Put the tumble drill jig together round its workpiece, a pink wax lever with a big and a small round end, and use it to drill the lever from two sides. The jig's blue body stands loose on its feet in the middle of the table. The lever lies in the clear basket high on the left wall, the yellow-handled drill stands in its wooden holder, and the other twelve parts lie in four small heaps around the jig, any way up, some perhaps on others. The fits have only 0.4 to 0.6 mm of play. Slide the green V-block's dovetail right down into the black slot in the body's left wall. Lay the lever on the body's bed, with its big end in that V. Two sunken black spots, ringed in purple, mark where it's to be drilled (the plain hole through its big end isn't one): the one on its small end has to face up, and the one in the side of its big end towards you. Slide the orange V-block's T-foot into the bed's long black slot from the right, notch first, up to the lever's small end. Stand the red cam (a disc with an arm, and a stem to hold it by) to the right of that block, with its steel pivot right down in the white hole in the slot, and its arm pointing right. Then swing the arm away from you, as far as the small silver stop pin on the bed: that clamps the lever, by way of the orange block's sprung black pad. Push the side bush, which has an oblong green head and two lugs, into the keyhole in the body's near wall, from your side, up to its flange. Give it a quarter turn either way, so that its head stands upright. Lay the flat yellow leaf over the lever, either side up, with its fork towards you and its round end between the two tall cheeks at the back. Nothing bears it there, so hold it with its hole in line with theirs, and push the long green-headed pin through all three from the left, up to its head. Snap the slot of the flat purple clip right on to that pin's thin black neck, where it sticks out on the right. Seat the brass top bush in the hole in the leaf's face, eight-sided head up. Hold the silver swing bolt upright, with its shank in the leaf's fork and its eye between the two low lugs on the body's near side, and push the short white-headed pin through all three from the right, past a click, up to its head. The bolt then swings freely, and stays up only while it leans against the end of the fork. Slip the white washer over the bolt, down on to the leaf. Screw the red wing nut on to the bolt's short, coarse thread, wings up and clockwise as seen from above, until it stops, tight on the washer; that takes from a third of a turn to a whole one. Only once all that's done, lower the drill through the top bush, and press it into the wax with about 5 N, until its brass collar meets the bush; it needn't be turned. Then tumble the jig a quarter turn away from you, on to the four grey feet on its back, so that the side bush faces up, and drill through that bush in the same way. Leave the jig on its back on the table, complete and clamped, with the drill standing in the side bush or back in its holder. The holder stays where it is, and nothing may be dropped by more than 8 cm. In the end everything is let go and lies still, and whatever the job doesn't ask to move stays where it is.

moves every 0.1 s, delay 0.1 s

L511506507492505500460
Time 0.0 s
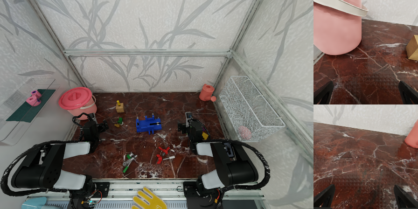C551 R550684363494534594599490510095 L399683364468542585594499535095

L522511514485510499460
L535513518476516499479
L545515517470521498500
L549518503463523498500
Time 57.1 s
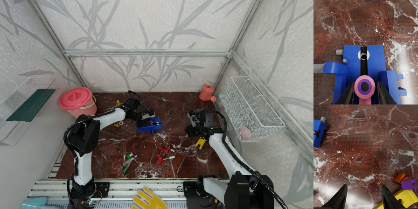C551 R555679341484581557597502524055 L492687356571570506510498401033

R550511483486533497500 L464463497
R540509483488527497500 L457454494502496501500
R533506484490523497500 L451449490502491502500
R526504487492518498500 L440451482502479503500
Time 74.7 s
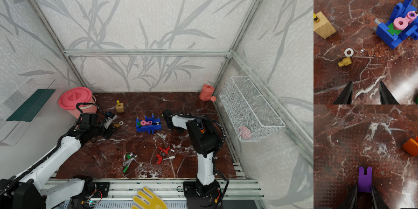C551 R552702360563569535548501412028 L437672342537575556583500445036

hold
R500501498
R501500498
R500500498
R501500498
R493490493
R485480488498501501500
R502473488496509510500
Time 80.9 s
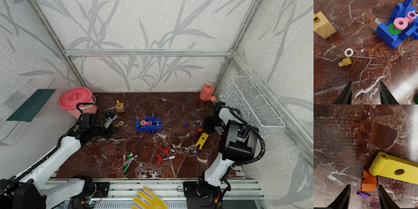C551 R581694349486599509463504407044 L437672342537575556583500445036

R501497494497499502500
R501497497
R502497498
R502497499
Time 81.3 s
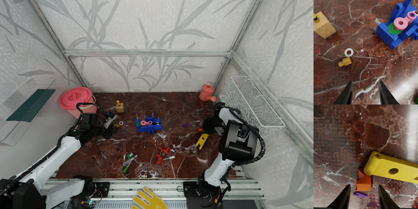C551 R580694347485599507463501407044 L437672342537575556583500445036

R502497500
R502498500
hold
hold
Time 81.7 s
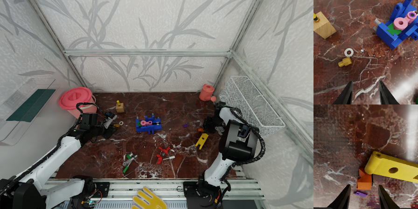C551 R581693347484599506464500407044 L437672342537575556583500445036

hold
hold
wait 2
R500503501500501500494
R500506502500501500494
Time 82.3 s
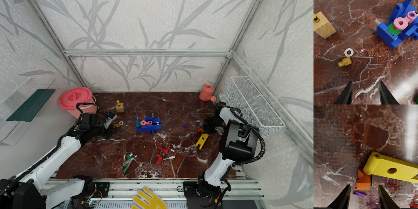C551 R581693347484599506465500406043 L437672342537575556583500445036

R500506502
R499508502
R499509503501502500500
R499509502
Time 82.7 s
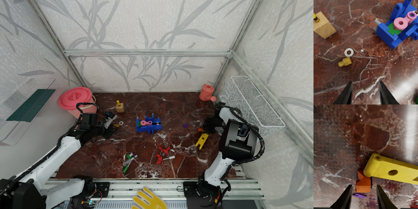C551 R581694347484599505465499406039 L437672342537575556583500445036

R499508500
R498508498
R497507497
R497507497
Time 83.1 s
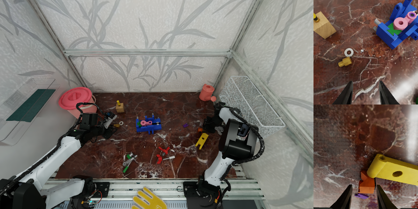C551 R581695349484598507464501407039 L437672342537575556583500445036

R497507496
R498505497
R499503498
hold
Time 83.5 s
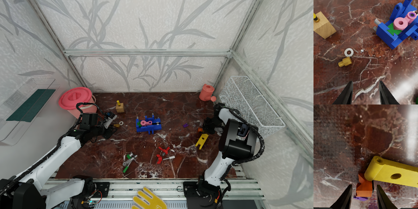C551 R581696348484598506463500407039 L437672342537575556583500445036

hold
hold
hold
R500500500500500500475
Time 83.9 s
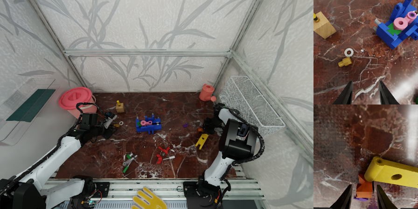C551 R581697348484598506463500407039 L437672342537575556583500445036

R500500500500500500475
R500500500500500500487
R500500500500500500490
R500500500500500500490
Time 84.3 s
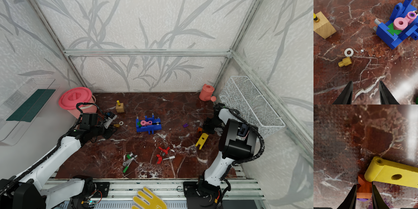C551 R581697348484598506463500407024 L437672342537575556583500445036

R500500500500500500490
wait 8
R500486500500499499490
R499472501
R494469509506489494490
R490469519513479489490
R484476525518471484490
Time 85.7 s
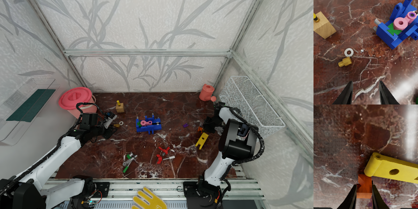C551 R580694348484599506466500406024 L437672342537575556583500445036

R483482530521467481490
R484486531522467479490
R485488532522467479490
R486485534523469478490
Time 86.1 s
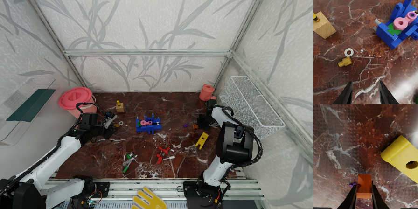C551 R572692353494599516497516401024 L437672342537575556583500445036

R486480536525470479490
R485476535525472479490
R484474535525473479490
R483472534525474480490
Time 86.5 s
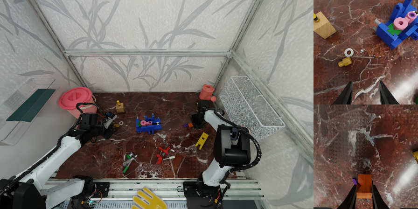C551 R565693359502595530530528409024 L437672342537575556583500445036

R482470533525475480490
R481468531525476480490
R480465531526477480490
R478462530526478481490
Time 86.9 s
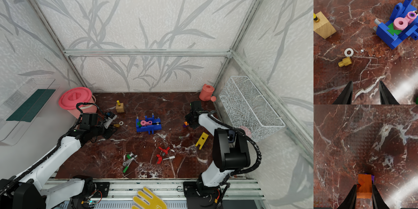C551 R557692363506589545557534425024 L437672342537575556583500445036

R477460529527478481490
R475457527528479481490
R474456524528480481490
R474454523529482482490
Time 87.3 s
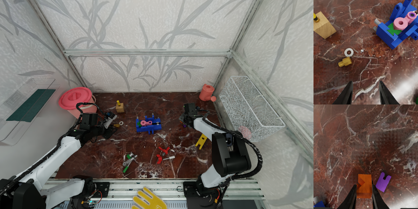C551 R549689366507580560577534446024 L437672342537575556583500445036

R474453522529483483490
R475453520529484484490
R475452519528486485490
R475452516528487486490
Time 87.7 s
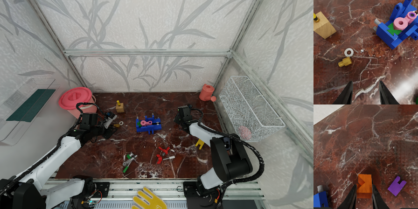C551 R541685368505569572591527468024 L437672342537575556583500445036

R476453515528488487490
R476454512528489488490
R477455511528490489490
R476456510528491490490
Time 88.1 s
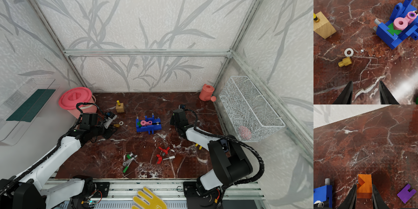C551 R533683368501558582597518486023 L437672342537575556583500445036

R476456509528492491490
R478459507527493492490
R480464506526494494490
R483472505524495495490
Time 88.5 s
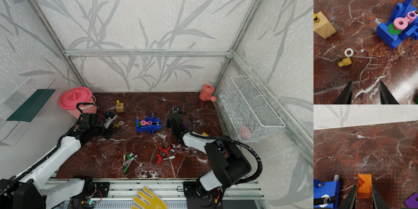C551 R526680367497545589600508500023 L437672342537575556583500445036

R485479505522496496490
R487485504520498497490
R489487504519498499490
R491486503518499500490
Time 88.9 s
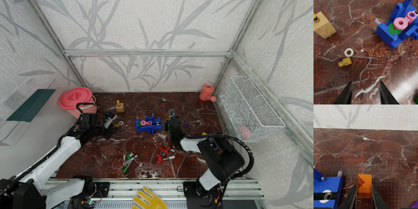C551 R522684365494537593600500507023 L437672342537575556583500445036

R493485503517499501490
R493482502517500502490
R493482502517500503490
R492482502516500503490
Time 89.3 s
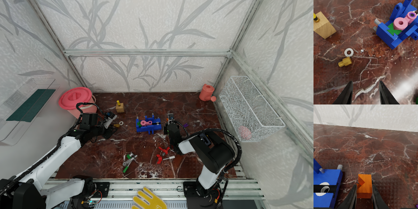C551 R521689363493532594599496509023 L437672342537575556583500445036

R493482501515500503490
R492480502514500503490
R491480502513500504490
R489481502512501504490
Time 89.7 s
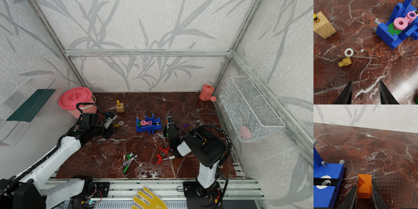C551 R520692362491529595599494511023 L437672342537575556583500445036

R489483502511501504490
R489483503510501504490
R490482504510502504490
R490481505510502504490
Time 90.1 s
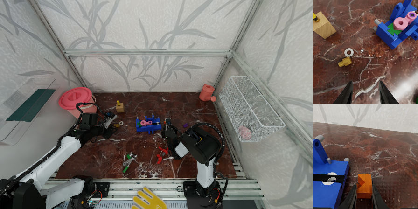C551 R517694361491527596599493512023 L437672342537575556583500445036

R489481506510502504490
R491479507510502505490
R492478508509502505490
R493478508509501505490
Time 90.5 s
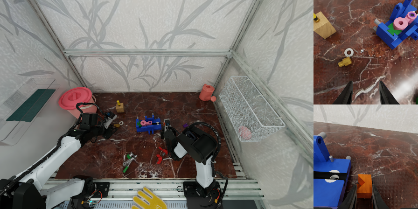C551 R516695360491526596599492511023 L437672342537575556583500445036

R493478508508501505490
R493478508508501505490
R493478508508501505490
R494479507508501504490
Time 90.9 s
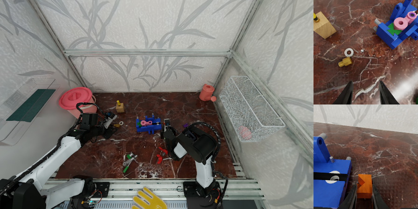C551 R516693361492524597599493510023 L437672342537575556583500445036

R496483505507501504490
R498489503504500502490
R500494502
R500498501
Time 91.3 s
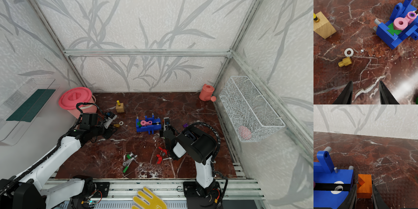C551 R514690362492519598599496509023 L437672342537575556583500445036

hold
hold
R498499500500500499490
R496498500500501498490
R494498500500501497490
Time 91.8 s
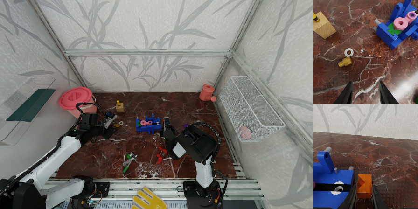C551 R514689362492518598599495509023 L437672342537575556583500445036

R493500498499501495490
R496502498498501495490
R500504498498501496490
R502504498498501497490
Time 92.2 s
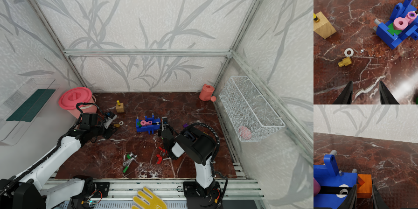C551 R512688363492517598599493509023 L437672342537575556583500445036

R502503498
R501503498
R501503498
R501502498
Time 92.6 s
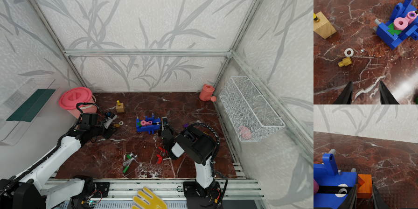C551 R512688363493518598599492509023 L437672342537575556583500445036

hold
hold
hold
hold
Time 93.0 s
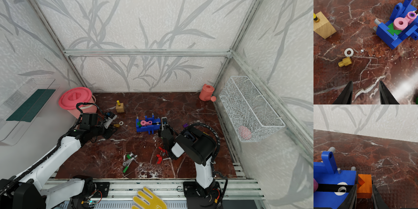C551 R512689362493519598599491509023 L437672342537575556583500445036

hold
hold
hold
R500501499
R499501499
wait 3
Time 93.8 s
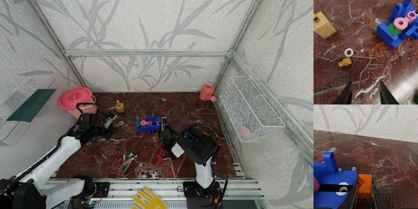C551 R512689362493519598599491509023 L437672342537575556583500445036

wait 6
R499501500500501500490
hold
hold
hold
hold
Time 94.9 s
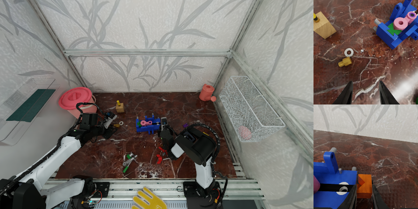C551 R512688362494519598599490508023 L437672342537575556583500445036

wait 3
R499502501
R499502500
R499503500
R499503500
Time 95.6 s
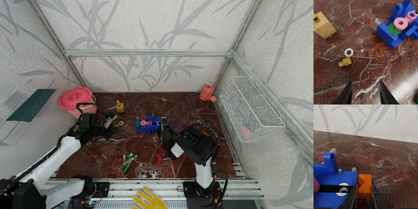C551 R512688362494518598599491508023 L437672342537575556583500445036

R498502500
hold
hold
hold
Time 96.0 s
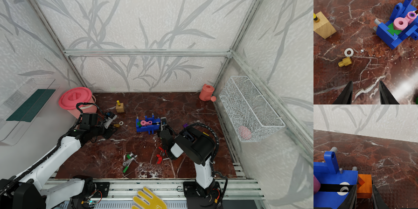C551 R511689362494519598599491508023 L437672342537575556583500445036

R499500500
hold
R498500500
R499500500
hold
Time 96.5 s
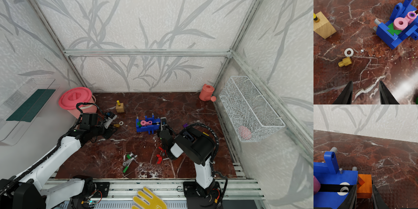C551 R511689362494519598599490507023 L437672342537575556583500445036

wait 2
R498500500
R497500500499500499490
R497499500
R496499499
R496499499
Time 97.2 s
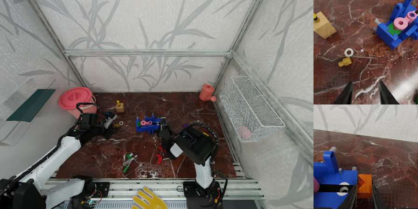C551 R511689362496519598599489506023 L437672342537575556583500445036

R495499499
R493499499
R492499498
R491499498
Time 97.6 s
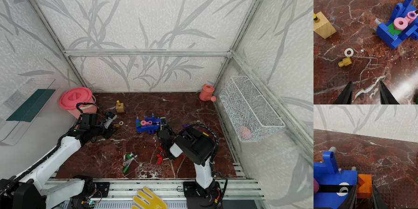C551 R511689362498519598599489505023 L437672342537575556583500445036

R489499498500497501490
R488499498500497502490
R486499498500496502490
R486499498500496502490
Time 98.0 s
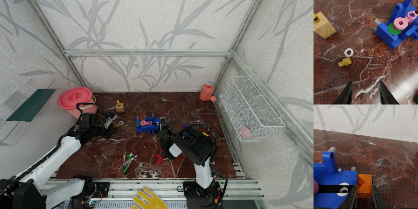C551 R511689362499519598599488503023 L437672342537575556583500445036

R486499498500495502490
R486499498500495502490
R487499498500494502490
R487499498500494502490
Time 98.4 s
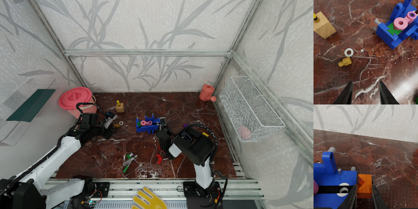C551 R511689362501519598599488502023 L437672342537575556583500445036

R487499498500494502490
R487499498500494502490
R500500500500500500490
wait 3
R501500500500497501490
R501501500500494502490
R501501500500494502490
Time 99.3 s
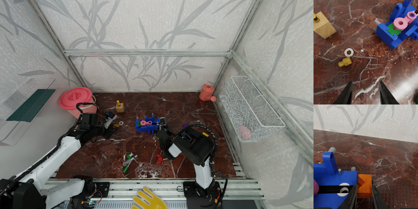C551 R511689362500519598599488502023 L437672342537575556583500445036

R502501499500495501490
R506501499
R513501499500503498490
R515501500501505498490
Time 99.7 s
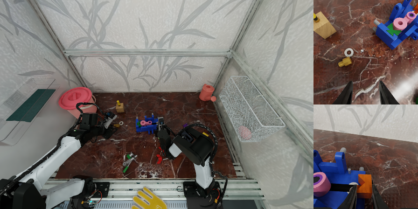C551 R506689362490519598599491512023 L437672342537575556583500445036

R515501500501505498490
R514501500501505498490
R513501500500505498490
R513501500500505498490
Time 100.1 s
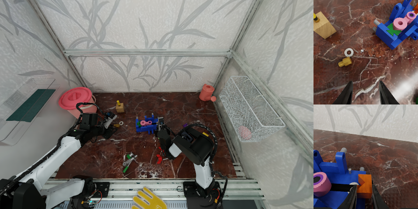C551 R506689362490519598599492512023 L437672342537575556583500445036

R512501500500505498490
R512501500500505498490
R512501500500505498490
R512501500500505498490
R512501500500505498490
R511501500500505498490
R511501499500504498490
R510501499500504498490
R508501500500503498490
R506501500
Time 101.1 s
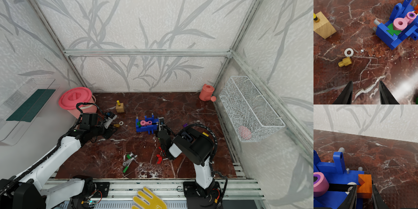C551 R508689362492519598599491510023 L437672342537575556583500445036

R504501500
R502501499
hold
hold
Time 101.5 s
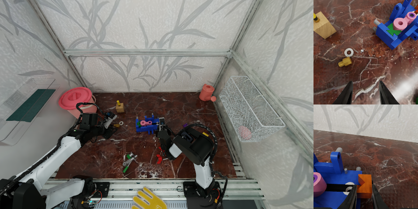C551 R508689362493518598599491509023 L437672342537575556583500445036

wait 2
R500501500500500499514
R500501500500500499513
R500501500500500500509
R497498502
